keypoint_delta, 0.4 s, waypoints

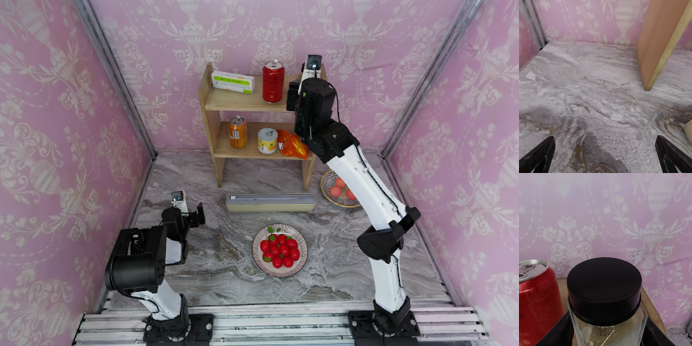R 134 363 635, 13 -2 99, 99 1 -13, 56. L -270 804 515, -4 36 93, 100 -5 6, 94. Camera 885, 0 76 65, 100 0 0

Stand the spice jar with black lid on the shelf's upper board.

R501522544500499498488496503 L500500500
